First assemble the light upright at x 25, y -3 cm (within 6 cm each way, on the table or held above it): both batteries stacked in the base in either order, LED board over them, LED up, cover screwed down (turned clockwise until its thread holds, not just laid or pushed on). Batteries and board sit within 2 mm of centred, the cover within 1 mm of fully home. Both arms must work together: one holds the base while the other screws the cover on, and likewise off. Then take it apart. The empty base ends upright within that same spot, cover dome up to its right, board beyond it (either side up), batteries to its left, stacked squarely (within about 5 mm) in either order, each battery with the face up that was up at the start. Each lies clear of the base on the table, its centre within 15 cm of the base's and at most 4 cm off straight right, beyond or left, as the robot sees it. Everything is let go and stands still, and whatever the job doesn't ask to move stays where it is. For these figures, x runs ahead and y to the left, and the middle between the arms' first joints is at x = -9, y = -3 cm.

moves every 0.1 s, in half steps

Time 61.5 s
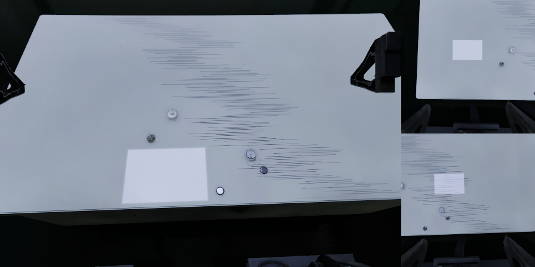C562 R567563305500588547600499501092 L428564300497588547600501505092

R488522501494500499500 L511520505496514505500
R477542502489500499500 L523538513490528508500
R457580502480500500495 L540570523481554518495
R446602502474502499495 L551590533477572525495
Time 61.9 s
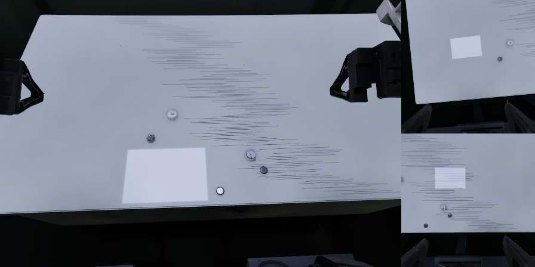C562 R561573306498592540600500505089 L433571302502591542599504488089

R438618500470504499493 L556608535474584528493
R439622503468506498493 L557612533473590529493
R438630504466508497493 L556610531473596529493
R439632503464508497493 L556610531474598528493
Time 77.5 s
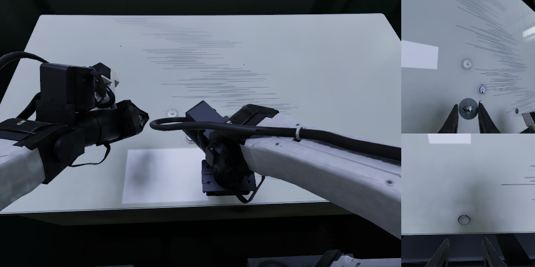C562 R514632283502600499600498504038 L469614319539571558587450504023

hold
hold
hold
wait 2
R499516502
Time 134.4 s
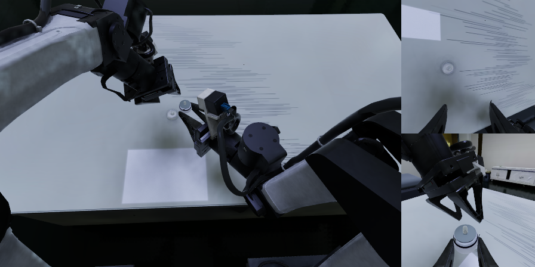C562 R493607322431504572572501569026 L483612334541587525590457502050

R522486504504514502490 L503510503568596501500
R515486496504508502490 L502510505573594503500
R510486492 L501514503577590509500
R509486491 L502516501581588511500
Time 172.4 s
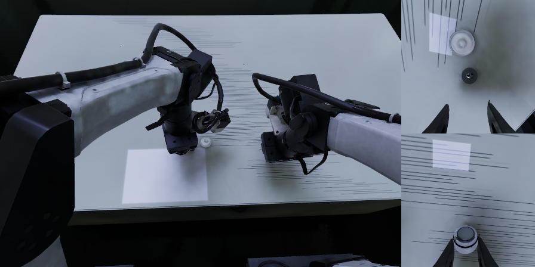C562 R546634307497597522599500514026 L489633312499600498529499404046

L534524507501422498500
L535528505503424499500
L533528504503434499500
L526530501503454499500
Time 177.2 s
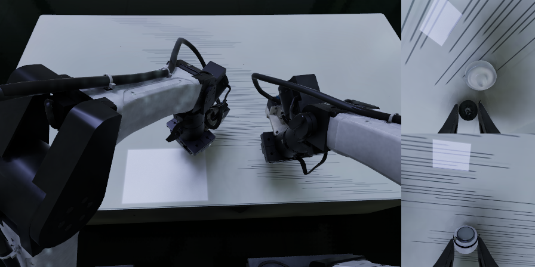C562 R546634307497597522599500514026 L495640312498600497567499426023

L492432532503496499500
L486434586509478495500
L470454627510458493500
L460496625506454496500
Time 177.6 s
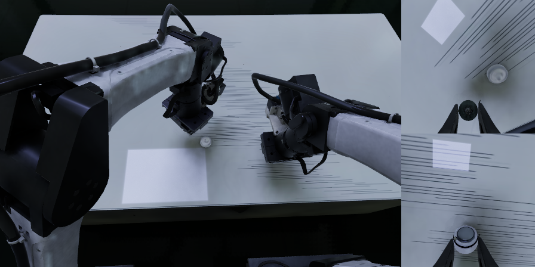C562 R546634307497597522599500514026 L492631324499600499575500434023

L461526599501460498500
L479538559500476500500
L490540540503486499500
L495530524503492499500
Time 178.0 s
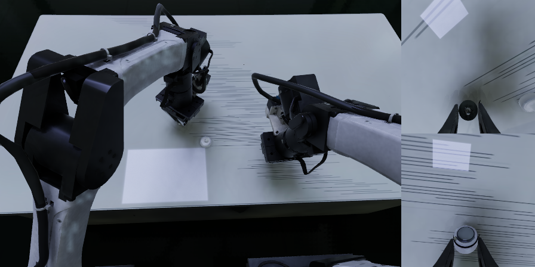C562 R546634307497597522599500514026 L489638332498600497583499444023

L496524522505496498500
L494514517505496498500
L492508512
L489506506
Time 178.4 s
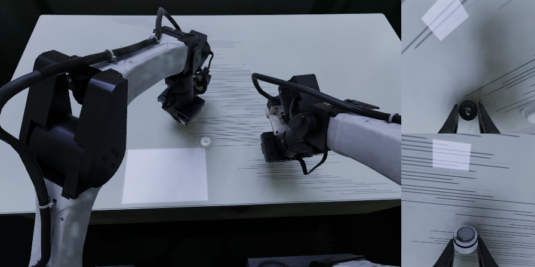C562 R546634307497597522599500514026 L489640333499600498583500444023

L490504508
L490504508
L492504507
L495504502
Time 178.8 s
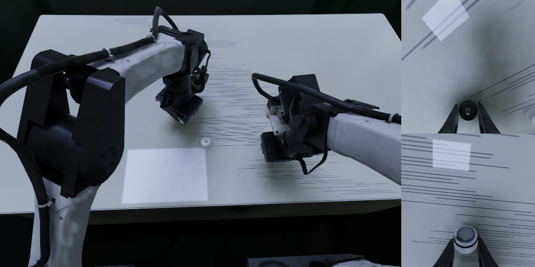C562 R546634307497597522599500514026 L488640334500600499584500445023

hold
hold
hold
R500508500483500499490 L500502500498500499516
R499516502465500495490 L500502500497500501516
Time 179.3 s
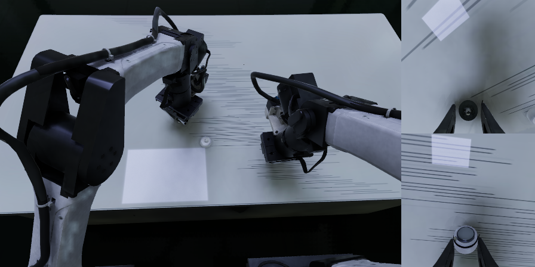C562 R546635306498599515599500514026 L488641334499600499584500445033

R500516509459500494490 L500502500500500500509
R499510513463500494490
R499502513471500495490 L502496501
R499500513475500497490 L502496501
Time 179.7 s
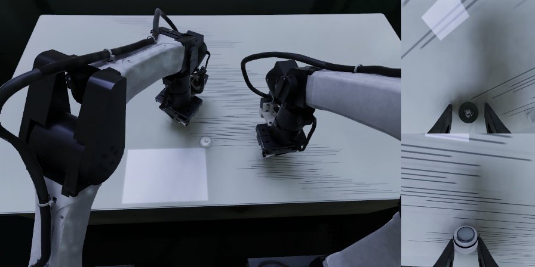C562 R546637307502600492599500514026 L488641334499600498584500445038

R500500509477500498490 L499470497
R500500509479500497490 L496446494
R499500506479500497490 L487416490503494493500
R500500504481500498490 L483388494509490485500
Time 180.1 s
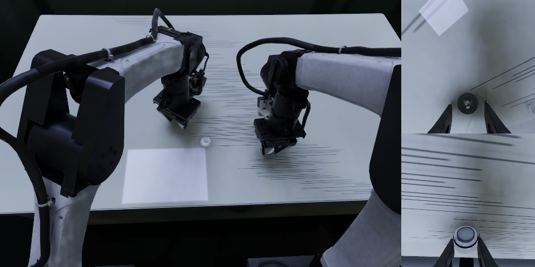C562 R546636308504597478599500514026 L486639332498600495584499446038

R500502504484500497490 L457374484519472460500
R500502504486500498490 L434380463523458440500
R501502503487500499490 L411402445526448424500
R501502503490500498490 L409420436530448417500
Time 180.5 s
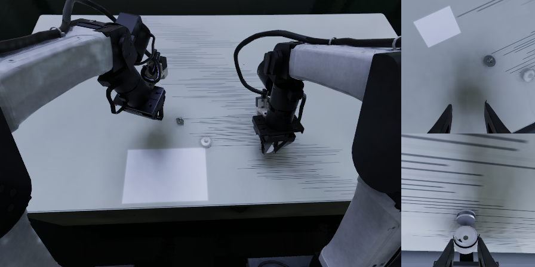C562 R546636309505595470599500515026 L469625327524596513593481468038

R502502501494500499490 L416432425535454415500
L424438425542460418500
L431438430549470423500
R502504496 L434440434554476430500
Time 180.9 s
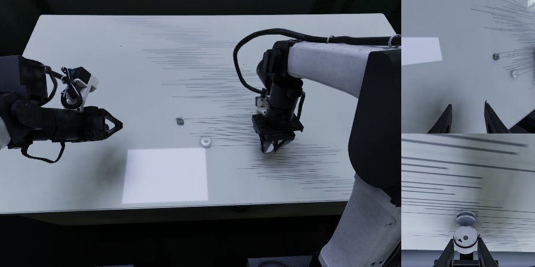C562 R546636309505595469599500515026 L449619316547575547587453487038

R502504496 L456442447549488446500
R502502496 L477444459543498460500
L503450479531510475500
L513460491522512486500
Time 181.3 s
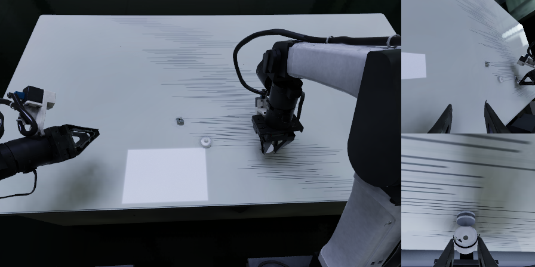C562 R546636309505595468599500515026 L442615310555556562578439487038

L519468498519512493500
L514474498515510496500
L512474499512508499500
L509476500512508499500
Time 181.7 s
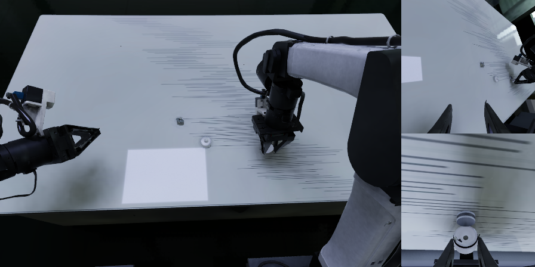C562 R546636309505595468599500515026 L443614310558553562576438482038

L507480499509506500500
L504488500506504501500
L502492501
hold
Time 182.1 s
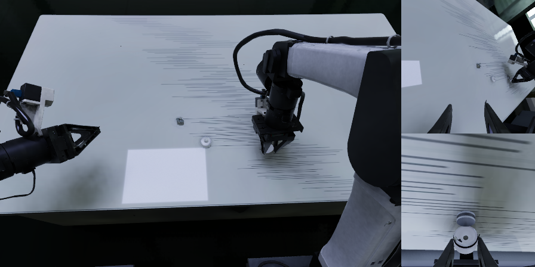C562 R546636309505595468599500515026 L444612310559550563576438478038

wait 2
R501494489
R503484479504500500490
R503460479525500503490
R501432487548500507490
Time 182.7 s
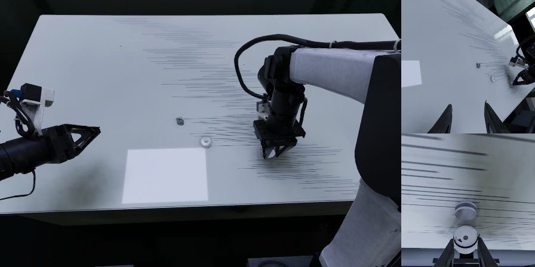C562 R546635306505596472599500515026 L444612310559551563576438478038

R473418505572496511490
R446424512580490513490
R404458508575484515490
R375486508570480515490
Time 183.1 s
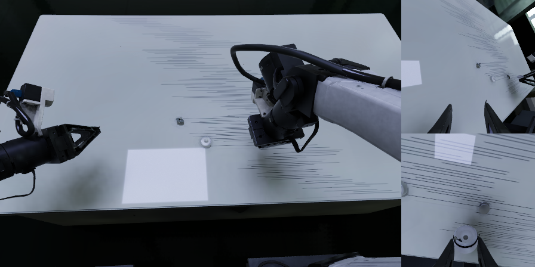C562 R534624311495598520597500523026 L444612309559550563576438478038

R362502507567480518490
R368506505567484518490
R373504507567486522490
R377502509567488522490
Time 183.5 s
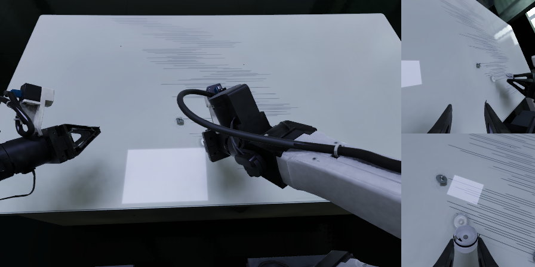C562 R507625315473578557592502540026 L444612310559550563576438478038

R390508509562490522490
R402524507555490519490
R447556500539496511490
R480574495529500505490
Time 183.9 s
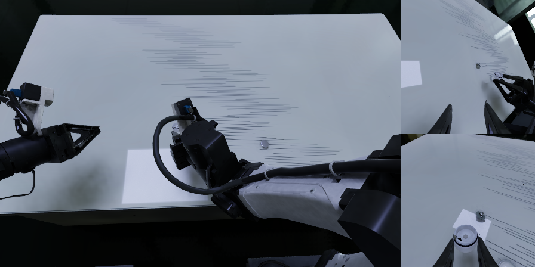C562 R488627318456548576588504548026 L444611310559550563576438478038

R506576492519504498490
R511570490511504494490
R513548491507502494490
R510534493504502495490
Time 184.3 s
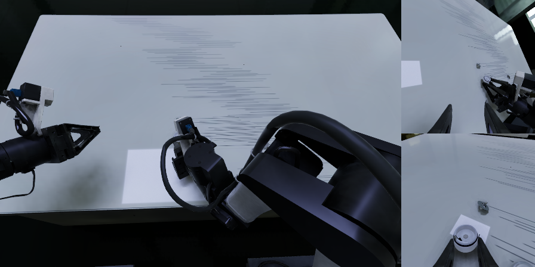C562 R488638317456543579588502547026 L444611310559551563576439478038

R508516493504502495490
R507506494
R507502494
R507502494
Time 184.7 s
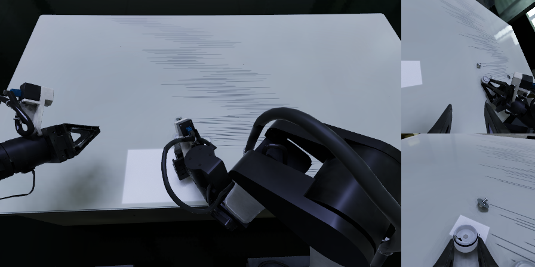C562 R488639317457542580588502547026 L444611310559551563576439478038

R505502494
R507502494
R505502494
R504502495
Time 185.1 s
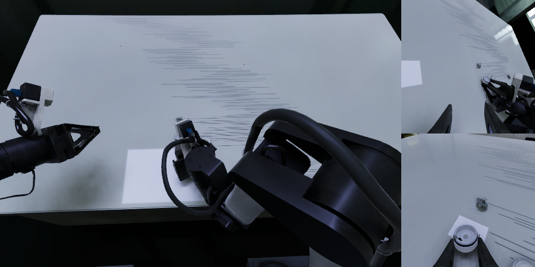C562 R489639317458542580588500547026 L444611310559551563576439479038

R503502497
hold
hold
R501502498498500499523
R501502498498500499523
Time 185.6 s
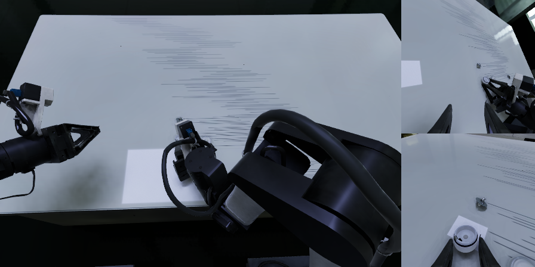C562 R489639317458542581589499546038 L444611310559551563576439479038

R501502498498500499519
hold
R497502497
R497502497
R501484489
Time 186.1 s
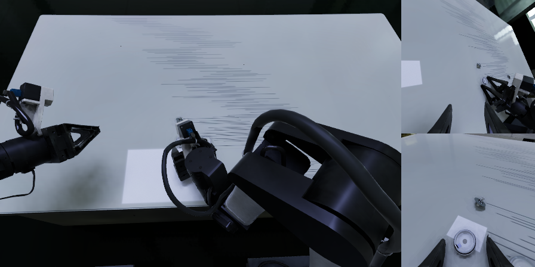C562 R489639317459542581589499546048 L444611310559551563576439479038

R507466481
R514448475499496502500
R512432479502494505500
R528424493492480503500
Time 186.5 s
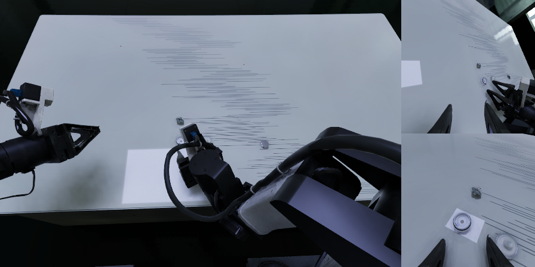C562 R494636311460551576587496548048 L444611310559551563576439479038

R546430501480464495500
R565436512471446487500
R560438517468428483500
R546426528474414484505
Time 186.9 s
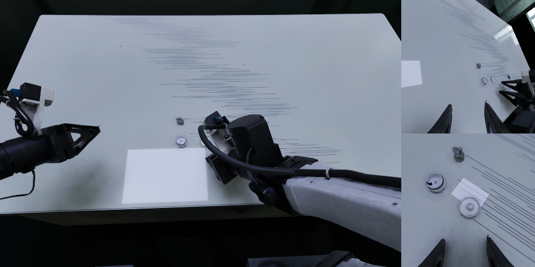C562 R513636308461580545577501564049 L444611310559551563576439479038

R543418535482406483505
R550424543491402476500
R563442549499400469500
R577456553505402460500
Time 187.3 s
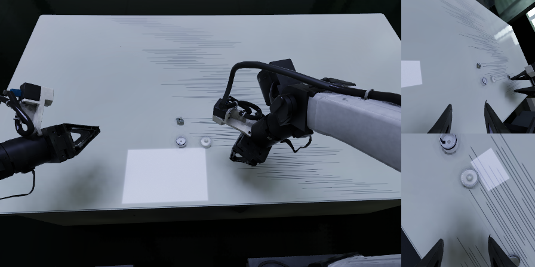C562 R525629307465593505544512589052 L444611310559551563576439479038

R591464556510404454500
R603482559516408446506
R615498556520412439506
R593522547518434451500
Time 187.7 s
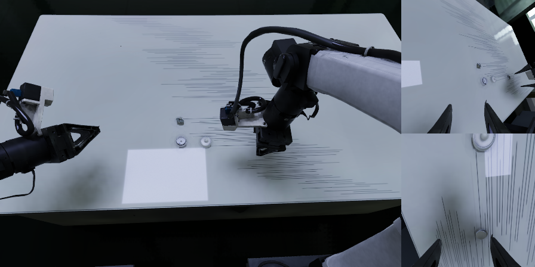C562 R538627310489599494502506600058 L444611310559551563576439479038

R567536540513458467500
R542526533511478481500
R530516521507490490500
R521506516505496494500
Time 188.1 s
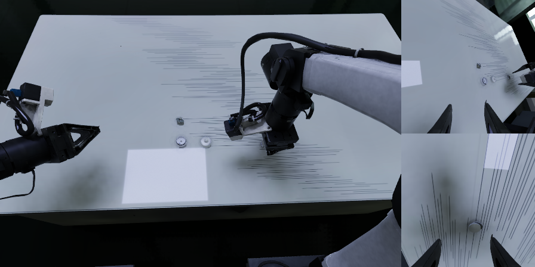C562 R543631312499600496488504599058 L444611310559551563576439479038

R518502519506500496500
R514502517506502496500
R514502517505502498500
R511502514
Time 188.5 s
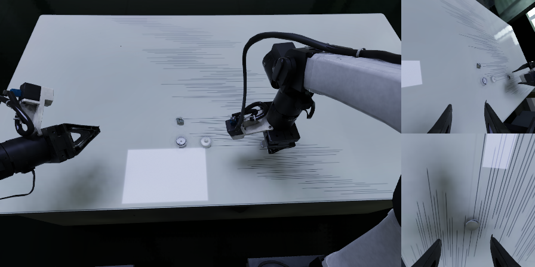C562 R544631314500600497488503599058 L444611310559551563576439479038

R507502510
R501498507
R499496506
R499496506
R499496506
R499496506
R499496506
R499496506
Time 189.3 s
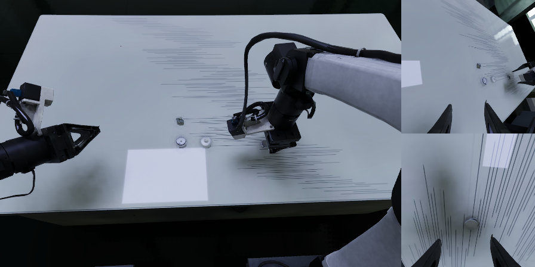C562 R545631314501600498488502599058 L444611310559551563576439479038

R500496504
R498498504
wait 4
R498516504
R500532509
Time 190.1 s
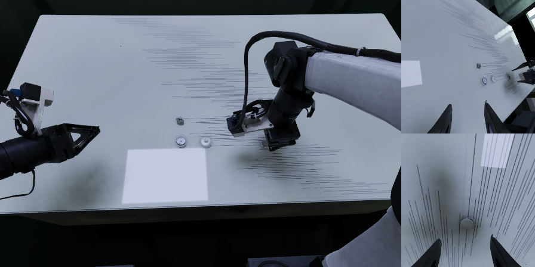C562 R544632316500600500488500599058 L444611310559551563576439479038

R501542503
R501544494
R503542484494500499500
R504542478492500498500
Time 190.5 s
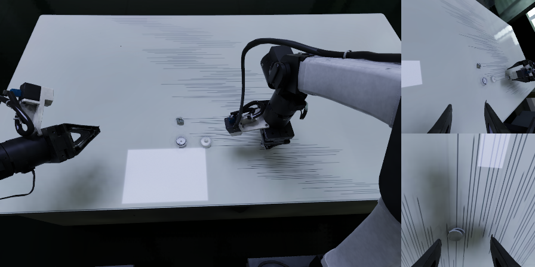C562 R544637319500600502488498599058 L444611310559551563576439479038

R505532476492500498500
R505522476492500498500
R505516476492500498500
R504514478492500498500
R504514478494500499495
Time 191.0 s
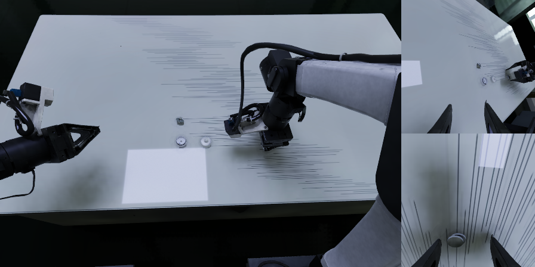C562 R544639319500600501488499599057 L444611310559551563576439479038

R504514478494500499495
R504512482494500499493
R502504492498500499493
R500502496498500499493
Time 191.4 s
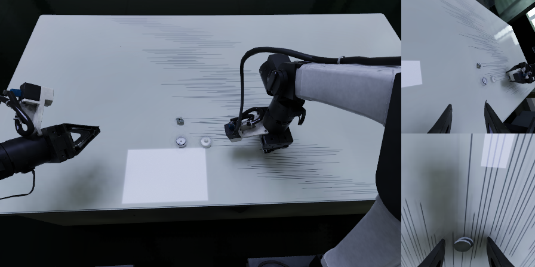C562 R544640317500600499488501599047 L444611310559551563576439479038

R500502496498500499493
R500502496498500499493
R502502496498500499493
R500502496498500499493
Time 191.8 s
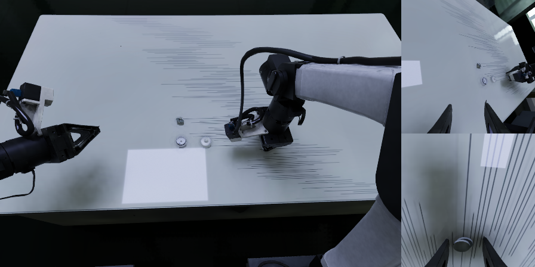C562 R544640317500600500488500599037 L444611310559551563576439479038

R501502498500500500493
R499502497500500500493
R500502496498500499493
R500502496498500499493
